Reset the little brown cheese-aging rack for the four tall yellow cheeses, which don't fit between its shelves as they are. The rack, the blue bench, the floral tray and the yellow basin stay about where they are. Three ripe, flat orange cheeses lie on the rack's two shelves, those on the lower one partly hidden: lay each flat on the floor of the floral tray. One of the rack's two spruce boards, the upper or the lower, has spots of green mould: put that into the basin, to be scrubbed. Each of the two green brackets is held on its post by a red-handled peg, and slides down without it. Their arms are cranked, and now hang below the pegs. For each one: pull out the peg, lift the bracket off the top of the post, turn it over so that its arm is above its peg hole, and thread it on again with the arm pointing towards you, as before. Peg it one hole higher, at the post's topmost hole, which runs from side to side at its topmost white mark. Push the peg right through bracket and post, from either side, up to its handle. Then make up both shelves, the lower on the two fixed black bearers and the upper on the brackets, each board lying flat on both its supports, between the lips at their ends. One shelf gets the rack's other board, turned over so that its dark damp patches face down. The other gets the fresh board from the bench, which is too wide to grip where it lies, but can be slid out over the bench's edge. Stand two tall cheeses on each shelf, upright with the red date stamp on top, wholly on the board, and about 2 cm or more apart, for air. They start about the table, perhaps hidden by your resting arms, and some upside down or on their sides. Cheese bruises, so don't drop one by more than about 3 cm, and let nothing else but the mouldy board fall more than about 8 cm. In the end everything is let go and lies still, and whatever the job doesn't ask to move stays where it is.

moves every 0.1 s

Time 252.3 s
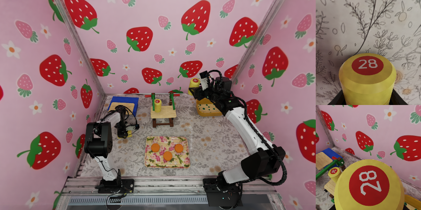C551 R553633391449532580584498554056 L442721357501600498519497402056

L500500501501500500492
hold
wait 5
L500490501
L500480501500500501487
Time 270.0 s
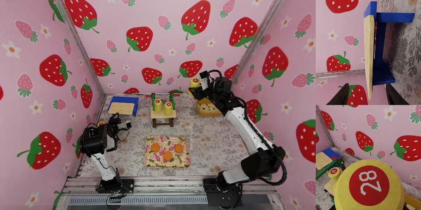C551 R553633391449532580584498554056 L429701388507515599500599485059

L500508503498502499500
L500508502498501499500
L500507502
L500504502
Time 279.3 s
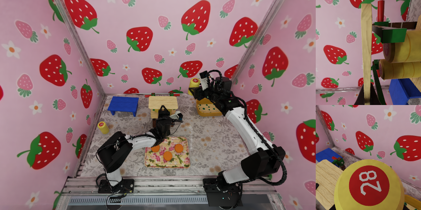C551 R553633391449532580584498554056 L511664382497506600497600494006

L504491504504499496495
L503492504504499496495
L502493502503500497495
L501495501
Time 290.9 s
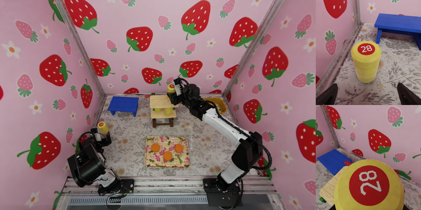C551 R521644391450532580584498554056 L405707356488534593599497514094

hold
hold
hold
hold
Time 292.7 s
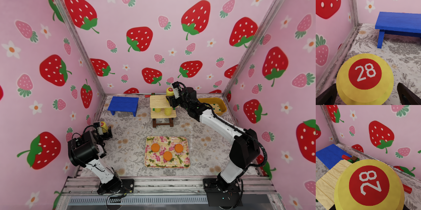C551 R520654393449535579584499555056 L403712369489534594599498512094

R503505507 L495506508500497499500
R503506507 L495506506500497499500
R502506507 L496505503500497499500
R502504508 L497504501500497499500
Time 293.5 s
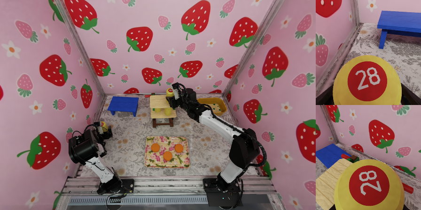C551 R520656393449534579584499555056 L402713371488534593599498514094

R503502506501500500527 L498501501
R501504503500500499518
R500512500496500497500
R500515498495500497500
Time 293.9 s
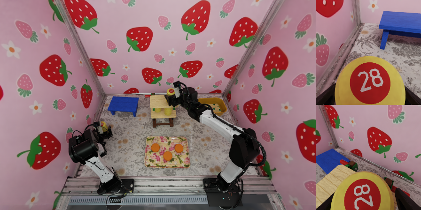C551 R521652395449529581584498554082 L402713371487533593599498515094

R500515498495500497500
R500513498495500497500
R500510498496500497500
R500506498497500498500
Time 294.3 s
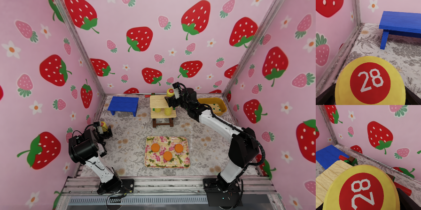C551 R521656395450534580584498554082 L402713371487533593599498515094

hold
R500497500
R500495501
R500494501
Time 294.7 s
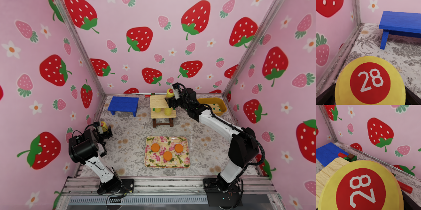C551 R521657395450535579584498554082 L402713371487533593599498515094

R500494501
R500496500
R500497500
hold
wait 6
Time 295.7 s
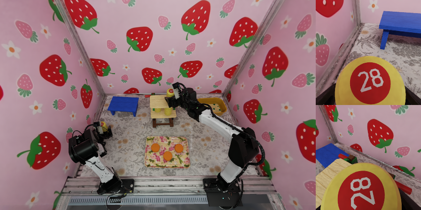C551 R521656395450535579584498554082 L402713371487533593599498515094

R503498495 L500500499500500500460
R507498490 L500501499500500500460
R510497484 L500501499500500500472
R513497479 L500501499500500500491
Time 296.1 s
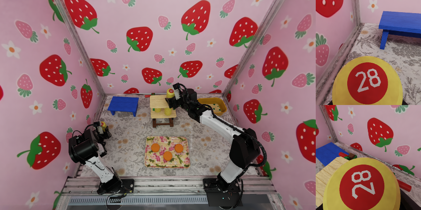C551 R522657394450535579584498554082 L402713371487533593599498515056

R516494475 L500501500500500500492
R519494473 L500501500500500500492
R529497478 L501500500
R539499485 L500501499
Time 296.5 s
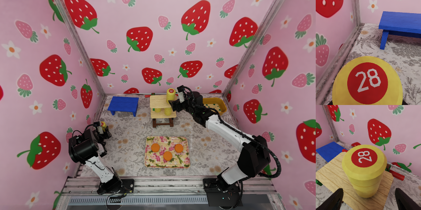C551 R528654386450534580584498554082 L402713371487533593599498515056

R533501492 L500501499
R533503494 L500494499
R533505493 L501487500
R539507491499497499500 L501481500499500499487
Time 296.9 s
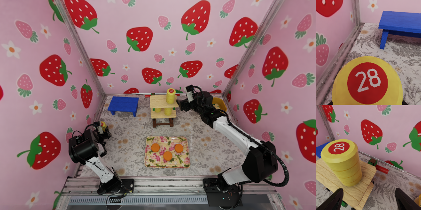C551 R541653387451533581585498552082 L402713371487535593599497515056

R545504492 L503474504500501500490
R543503491499496499500 L503467510502502501490
R535504490498495499500 L502462515504502503490
R529507489497495499500 L506456526506504504490
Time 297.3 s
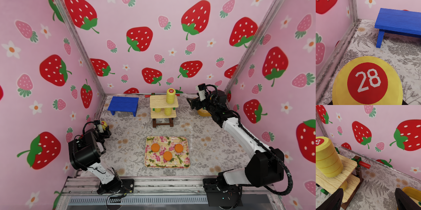C551 R555651388453531583586497550082 L404711371490540591599494513056

R523509488496495499500 L511453533507506504490
R520509488496495499500 L515453537507507504490
R516509489497496499500 L518451536507507504490
R511508489497496499500 L520450534507506504490
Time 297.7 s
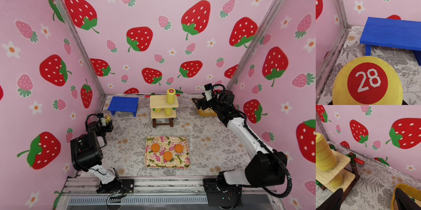C551 R563651387452532582586497552082 L410705380498540592600495505056

R508507489497497499500 L521447533508506504490
R504507489497497500500 L522445532509506503490
R502506490498498500500 L523443530509506503490
R500506491 L524441528509505503490
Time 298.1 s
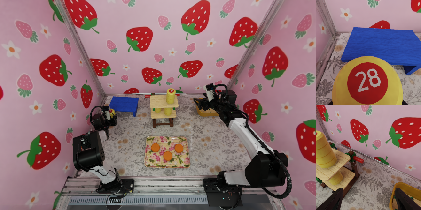C551 R565651387450532581585497553082 L420698390506541591600495495056

R500506492 L526439526509505503490
R500507492 L527437524510505502490
R500508492 L528437522510505502490
R500507493 L528436519510505502490
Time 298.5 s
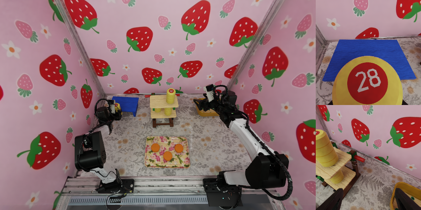C551 R565651385450532580584497554082 L429691396513541590599495488056

R500505496 L529435516510505502490
R501503499 L530433515510505502490
R501502500 L531431512511505501490
L532431510511505501490
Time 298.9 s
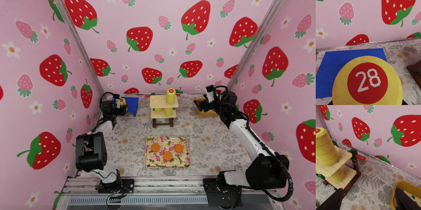C551 R565652384450533580584498554082 L441681401521541589598496479056

L532430508511505501490
L521439505511503501490
L521438503511503500490
L523437500511503500490
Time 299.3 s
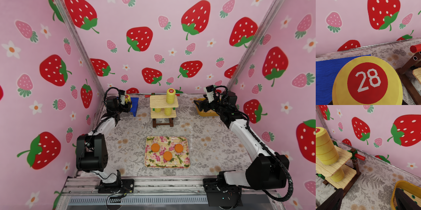C551 R565652384450533580584498554082 L451675402526542587596496473056

L529431500511504500490
L522433500513503500490
L523431498513503499490
L523431495513503499490
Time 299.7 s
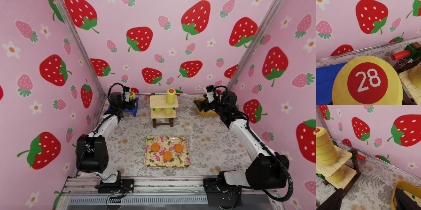C551 R565652384450533580584498554082 L459669402531542585595496468056

L528429494512504499490
L532424491513505499490
L523432491513503498490
L520432489513503498490
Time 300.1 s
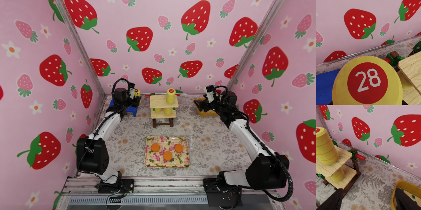C551 R565652384450533580584498554082 L470660400537541583592496461056

L521433487512503498490
L528431487511503498490
L535429485512504498490
L537430483512504497490
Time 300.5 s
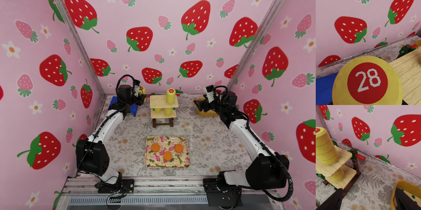C551 R565652384450533580584498554082 L478653398540541582590497457056

L536437485512502497490
L532444488511500497490
L529448491511499497490
L519453495510498496490
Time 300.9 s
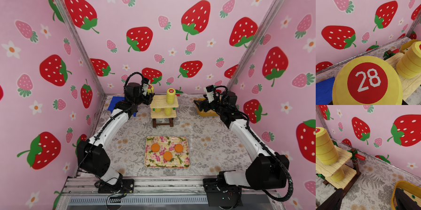C551 R565652384450533580584498554082 L493645393545540580587498451056

L514460499510497496490
L512466501509496496490
L512469502508497496490
L511467502509497496490
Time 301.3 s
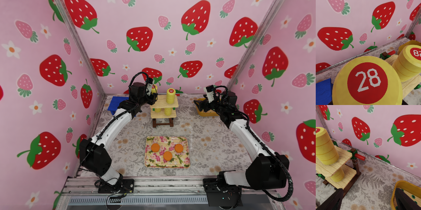C551 R565652384450533580584498554082 L498645393544541580588499452056

L510463501510498496490
L506462501510497495490
L505461502510497495490
L505462502510497495490
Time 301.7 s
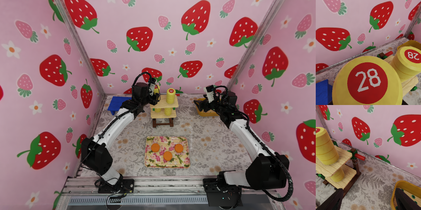C551 R565652384450533580584498554082 L501645393544541580588499452056

L506463501510498495490
L506464501510498495490
L504464501510498495490
L501463502510498495490
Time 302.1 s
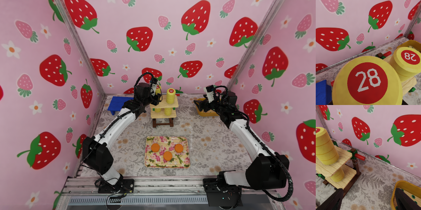C551 R565652384450533580584498554082 L503645392544541580588499452056

L499462502510498494490
L499461502510498494490
L499461502510498494490
L499461502510498495490
L499465501510498495490
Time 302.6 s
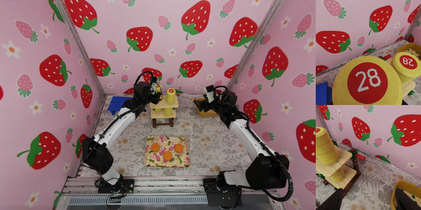C551 R565652384450533580584498554082 L503641393544538582588499453056

L499474500508499496490
L499483499505500497490
L499488497503500498490
L499490497
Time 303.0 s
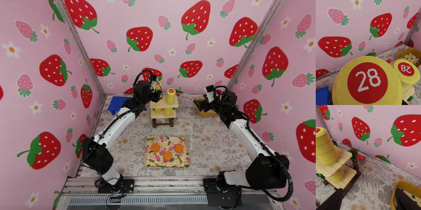C551 R565652384450533580584498554082 L504638394544534583589499454056

L498491497
L499493497
L499496498
hold
